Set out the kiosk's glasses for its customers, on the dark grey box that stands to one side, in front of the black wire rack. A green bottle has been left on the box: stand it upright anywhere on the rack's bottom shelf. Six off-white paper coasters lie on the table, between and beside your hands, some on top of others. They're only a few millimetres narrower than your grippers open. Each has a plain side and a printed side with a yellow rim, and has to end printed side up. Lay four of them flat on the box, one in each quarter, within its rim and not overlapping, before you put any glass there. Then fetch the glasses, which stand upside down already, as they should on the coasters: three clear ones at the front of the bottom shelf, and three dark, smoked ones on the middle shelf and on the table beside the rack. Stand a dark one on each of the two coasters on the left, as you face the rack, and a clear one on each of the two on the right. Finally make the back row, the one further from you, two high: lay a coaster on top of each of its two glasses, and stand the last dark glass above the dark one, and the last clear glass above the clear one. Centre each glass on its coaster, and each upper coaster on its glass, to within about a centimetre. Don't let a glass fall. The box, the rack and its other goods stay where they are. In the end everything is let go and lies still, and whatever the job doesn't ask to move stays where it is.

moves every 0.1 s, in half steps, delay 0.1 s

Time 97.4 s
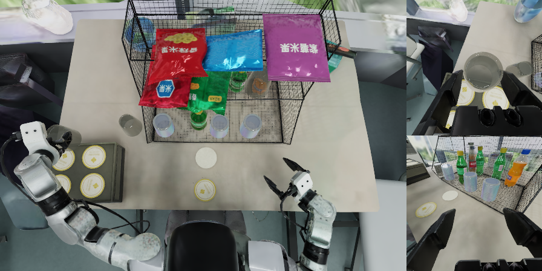C575 R553685271439534572576501564082e566674195 L387667291479570568596502527060e420647230

L476500470506494497490
L475508474504494499490
L473516472502494500490
L476510478504496499490
L481508483
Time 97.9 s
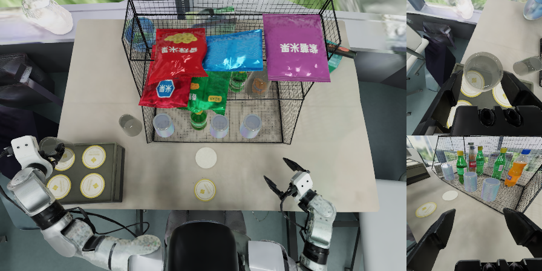C575 R553685271439534572576501564082e566674195 L382669285476569568595502531060e418649225

L483508485504496499490
L483508487
L485508486
L485508486
L485510484500496500490
